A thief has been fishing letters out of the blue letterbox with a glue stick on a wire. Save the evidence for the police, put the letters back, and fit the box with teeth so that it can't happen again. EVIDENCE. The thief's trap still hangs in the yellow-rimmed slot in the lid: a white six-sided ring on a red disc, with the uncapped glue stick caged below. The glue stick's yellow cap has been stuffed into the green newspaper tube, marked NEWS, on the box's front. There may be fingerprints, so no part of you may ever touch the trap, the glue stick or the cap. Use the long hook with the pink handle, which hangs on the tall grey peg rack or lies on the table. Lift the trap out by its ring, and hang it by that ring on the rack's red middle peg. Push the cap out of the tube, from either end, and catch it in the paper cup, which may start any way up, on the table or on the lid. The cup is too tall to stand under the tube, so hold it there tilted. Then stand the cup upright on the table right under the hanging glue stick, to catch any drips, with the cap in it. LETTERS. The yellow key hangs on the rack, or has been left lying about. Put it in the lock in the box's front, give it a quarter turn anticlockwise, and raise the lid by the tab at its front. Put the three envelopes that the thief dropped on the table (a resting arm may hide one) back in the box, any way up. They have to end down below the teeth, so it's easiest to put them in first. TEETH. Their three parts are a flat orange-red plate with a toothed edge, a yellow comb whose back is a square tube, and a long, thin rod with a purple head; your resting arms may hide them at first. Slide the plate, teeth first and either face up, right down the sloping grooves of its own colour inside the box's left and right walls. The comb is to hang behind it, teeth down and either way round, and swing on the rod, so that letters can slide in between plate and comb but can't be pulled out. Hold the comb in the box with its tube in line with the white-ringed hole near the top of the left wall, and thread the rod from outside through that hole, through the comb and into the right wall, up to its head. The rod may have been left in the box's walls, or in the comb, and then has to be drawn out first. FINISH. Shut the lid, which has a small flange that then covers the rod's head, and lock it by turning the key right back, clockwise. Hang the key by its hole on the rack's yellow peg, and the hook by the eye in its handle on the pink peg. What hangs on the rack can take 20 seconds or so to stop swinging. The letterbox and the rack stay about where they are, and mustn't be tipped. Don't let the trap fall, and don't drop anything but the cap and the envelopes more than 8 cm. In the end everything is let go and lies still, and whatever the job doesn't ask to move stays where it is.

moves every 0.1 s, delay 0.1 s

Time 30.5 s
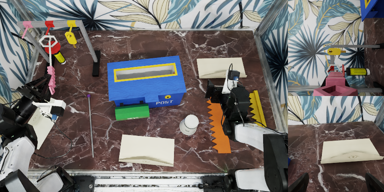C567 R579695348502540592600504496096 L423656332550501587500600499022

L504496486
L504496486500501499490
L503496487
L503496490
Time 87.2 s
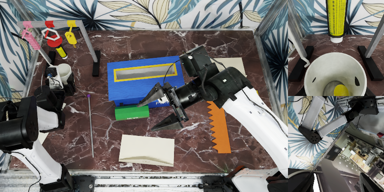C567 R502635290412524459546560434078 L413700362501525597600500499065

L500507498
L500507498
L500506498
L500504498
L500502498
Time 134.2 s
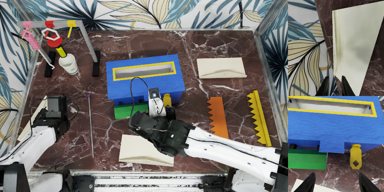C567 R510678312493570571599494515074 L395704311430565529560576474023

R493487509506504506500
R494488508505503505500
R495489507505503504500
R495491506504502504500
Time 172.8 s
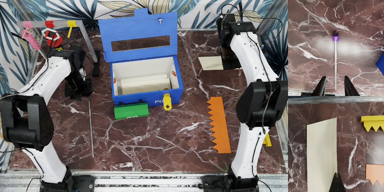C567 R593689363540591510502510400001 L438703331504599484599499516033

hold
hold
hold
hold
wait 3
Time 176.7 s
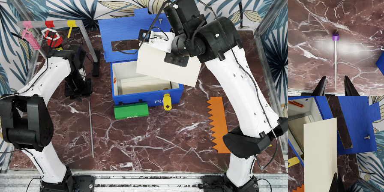C567 R518638348477582552520451585001 L438703331504599485599499516033

R434518516511463507500
R451527515508475506500
R467537513505486505500
R476529510506491507500
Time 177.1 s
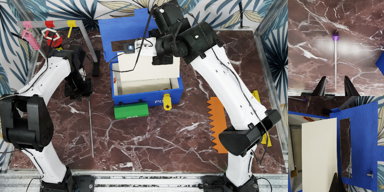C567 R504648351460580545494448585001 L438703331504599485599499516033

R480520508508494509500
R481518508509495510500
R482524508509495509500
R482532507507495508500
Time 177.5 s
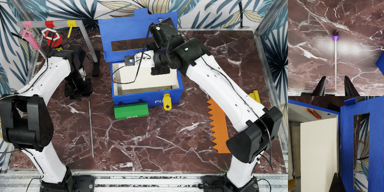C567 R504663351460580545492448585001 L438703331504599485599499516033

R482535507506495508500
R482534506506495508500
R482534506506495508500
R484536504504495507500
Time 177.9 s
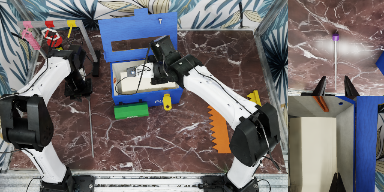C567 R504679351459579546492447584001 L438703331504599485599499516033

R484536512502495505500
R484537522501495505500
R485545524498496503500
R488553521497496502500
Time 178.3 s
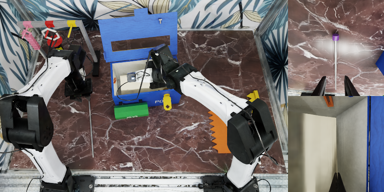C567 R502689353457577547491445583001 L438703331504599485599499516033

R489536516498496502500
R488516511501496504500
R486504508502496505500
R486502507502496505500
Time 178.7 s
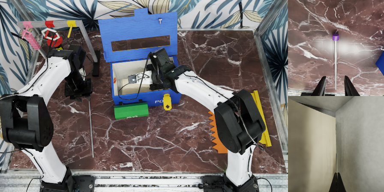C567 R503700356459580544491448585001 L438703331504599485599499516033

R488503505501496504526
R489504504500496504526
R490505504500496503517
R493505503500497502500
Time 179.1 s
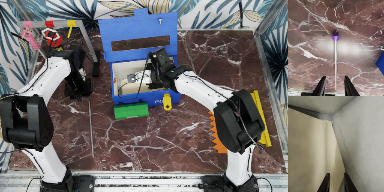C567 R501699357456578545491447584026 L438703331504599485599499516033

R496503502
hold
hold
hold
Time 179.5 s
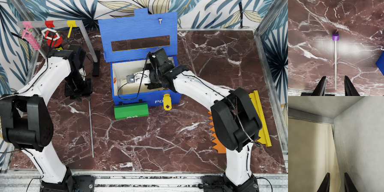C567 R499700357454577543490447584026 L438703331504599485599499516033

hold
R502501500
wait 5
R505493494498500498500 L501514504502500500500
R509484489496500497500 L502527508505500499500
R513473485496500497500 L503537505504500499500
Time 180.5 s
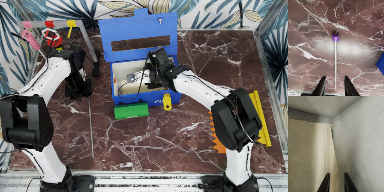C567 R500700357455579542489448585026 L438706330504599485599499516033

R515461483496500498500 L503540503503500500500
R521443477495502498500 L502535500501500500500
R526428473494503498500 L501531497498500500500
R544431469486511497540 L501523498
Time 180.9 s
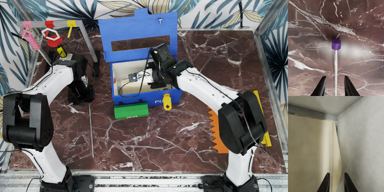C567 R504693353458582539488453587026 L438713329504599487599498516033

R563443466477519495540 L501518499
R578466467471527494527 L501513500
R584483465468531494507 L500511499
R583497463469533495500 L500511498
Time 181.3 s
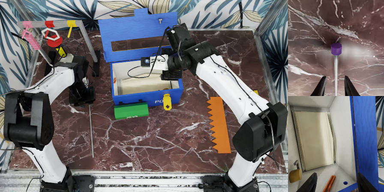C567 R524674351468589532508469595072 L438716329504599487599498516033

R579498464472534496500 L500511498
R576499466478534497500 L500510498
R574501468482535498500 L500506499
R574508466485535498500 L500502500500500500467
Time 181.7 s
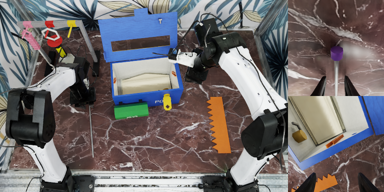C567 R546676346479596520537488592072 L438718329504599485599499516033

R573516464485535497500 L500500500500500500466
R572521463487534496500 L500500500500500500486
R571522464489534496500 L500499500500500500495
R571522465491534496500 L500499498499500500495
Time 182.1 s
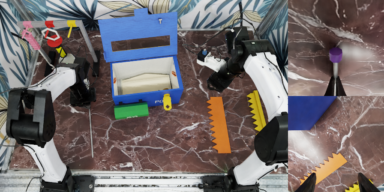C567 R570683338487598512567500574072 L438719329504599485599499516005

R570521468493534495500 L500499496498500500495
R570521469495534495500 L499489493497500501495
R568523469495534494500 L499479490496500501495
R568523468495533494500 L500465496498500500495
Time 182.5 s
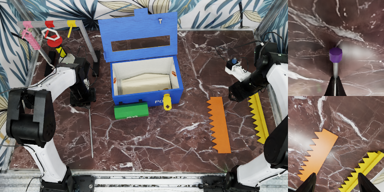C567 R594692329493600506590503544072 L438718328504599483599499516005

R567523468496533494500 L501451505503500500495
R556522468495528496500 L501456508505500500495
R546523468493524498500 L501467504504500500495
R524517477494515499500 L500480498
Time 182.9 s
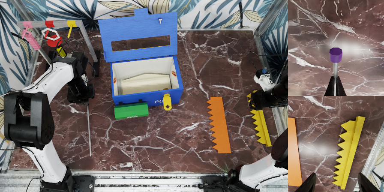C567 R617699321500600505599500511072 L438710329504599484599499516005

R508512484495508500500 L501487497
R497506489496503500500 L501488499
R494504490496501501500 L501488501
R494504490495501501500 L501489502
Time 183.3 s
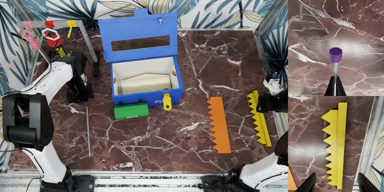C567 R623702318501600504600499502072 L438709328504598482599499516005

R494504489495501501500 L501490502
R494503491496501501500 L501493501
R495502492497500501500 L500497501
R496500495
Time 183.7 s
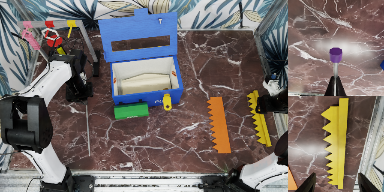C567 R622703317501600502600499501072 L438706328504599484599499516005

R498498497
R499498498
R499498499
R500498500
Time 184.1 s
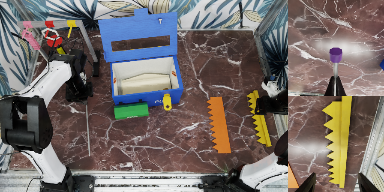C567 R621703316500600500600500501072 L438706328504599485599499516005

R500498500
R500498501
R500498501
R500498501
R500498501
R500498501
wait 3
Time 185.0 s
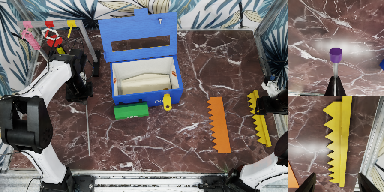C567 R621703316500600500600500501072 L438706328504599485599499516005

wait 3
R503513504502500499500
R506526508504500497500
R505536507503500498500
R505541507
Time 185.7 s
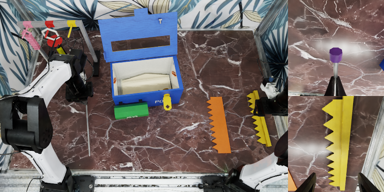C567 R621706315501600501600499501072 L438706328504599485599499516005

R503538505500500500500
R501536501498500501500
R501524501
R501516502
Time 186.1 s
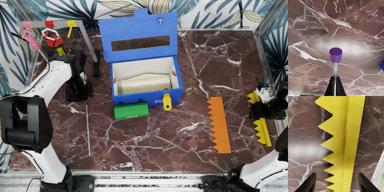C567 R621715315501600501600499501072 L438706329504599485599499516005

R502510503
R502510502
R501510501
R501510500
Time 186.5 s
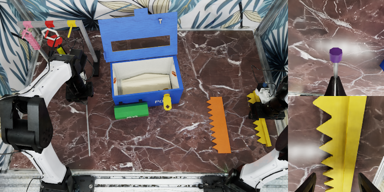C567 R621716316501600501600499501072 L438706329504599485599499516005

R500508500
R500505500
R501502500499500500460
R500501500500500500460
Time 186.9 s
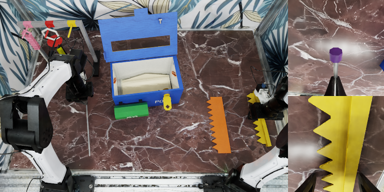C567 R621719316500600500600500501062 L438706329504599485599499516005

R500500500500500500460
R500500500500500500460
R500500500500500500460
R500500500500500500460
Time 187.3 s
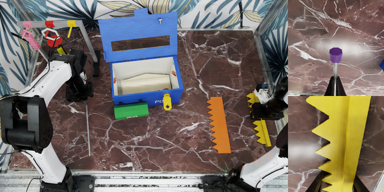C567 R621719316501600500600499501049 L438706329504599485599499516005

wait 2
R499500498499500501490
R498500496
R496490494497500502490
R495481491496500502490
R497466495498500501490
R501452502501500499490
R503456505503500498490
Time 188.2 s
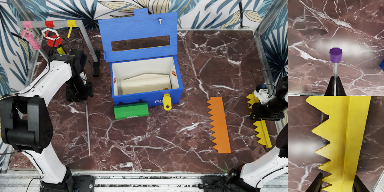C567 R620716314498600496600502501050 L438706329504599485599499516005

R503467505504500498490
R500481499
R498488496
R499488498
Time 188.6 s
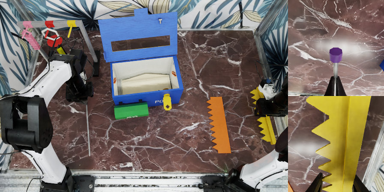C567 R621709316499600498600501501050 L438706329504599485599499516005

R500488500
R501489501
R502490502
R502494503
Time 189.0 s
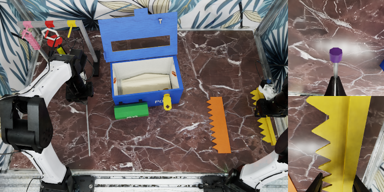C567 R621708315499600498600501501050 L438706329504599485599499516005

R502497502
hold
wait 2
R483492507499495498490 L490494510507488494495
R466483513498491497490 L481488520514476488495
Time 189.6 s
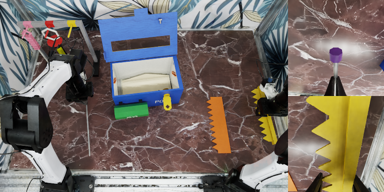C567 R621706316500600499600500502050 L439706329504599485599498517005

R449472521499485495490 L466480526520465484495
R441467525501483494490 L457471527524459482495
R442466524502484493490 L456466528526459482495
R443468523502484492490 L458466529526459482495
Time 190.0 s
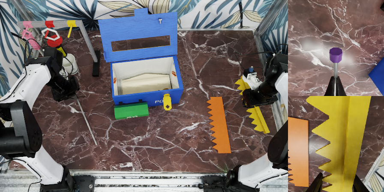C567 R603698325504600502598496522050 L426702335519598504586482547005

R444469522503484491490 L458469528526460481495
R444469523504484491490 L457469527527459481495
R445471523505483490490 L457467527528459481495
R445474524506483489490 L456464528530459482495
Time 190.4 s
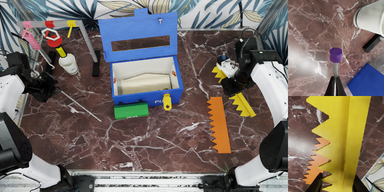C567 R582685334509599512589487543050 L410696340525591534554457573005

R443480526506482488490 L459462529530458483495
R442485527506481488490 L460462528530457484495
R440487529509479487490 L481465525527461486495
R438486530512477487490 L499468522525466488495
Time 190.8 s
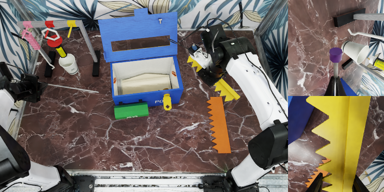C567 R559674342513596525575474561049 L398692345517577561511437577005

R434486531515474487490 L520475516518480493495
R429486533518472488490 L533481513512493498495
R424487534522469489490 L522483510509498501495
R420486534526466491490 L507485506507497502495
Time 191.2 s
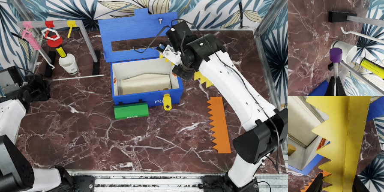C567 R536667348511590542551458575049 L406689347513569571493429570005

R416486531528464493490 L497486504506496502495
R413485530531463495490 L494487503506497503495
R421503526528468496490 L495486503507498503495
R430520521524472496490 L496486503507498503495
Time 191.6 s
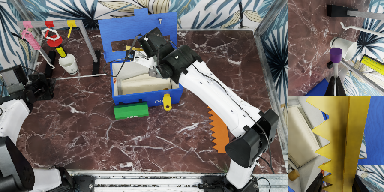C567 R511661352493577564518438577049 L407689348512569571492429570005

R458536515515483496490 L497488503506498502495
R480545511507492497490 L497492502504499502495
R490534510504498499490 L498497502
R492520510504500501490
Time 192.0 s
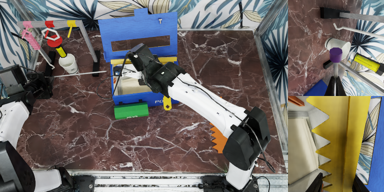C567 R500672352485572568499431572049 L407686349510565575492425566005

R491509512504501502490
R492507511504501502490
R494509509503501501490
R494509509503501501490
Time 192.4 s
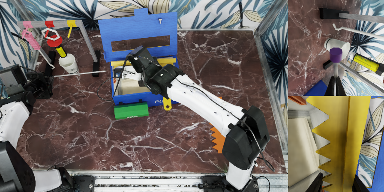C567 R500673353485571569499430572050 L407686349509565576493425565005

R495509508
R497507506
R499504503
R499500502
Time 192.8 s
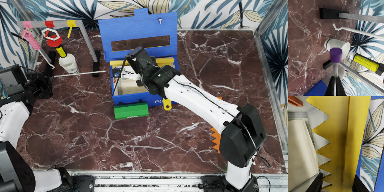C567 R499676355485570570500429571050 L407686349509565576493425565005

hold
hold
hold
hold
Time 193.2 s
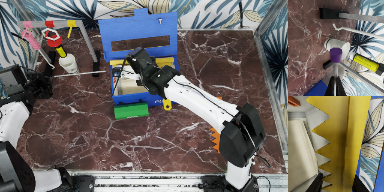C567 R498676355485569571500428570050 L407686349509565576493425565005

R500504502501500501490 L502501500
R499509505501500502490 L503501500
R499515505 L504501500
R500518505 L504501500
R499520504 L505501500
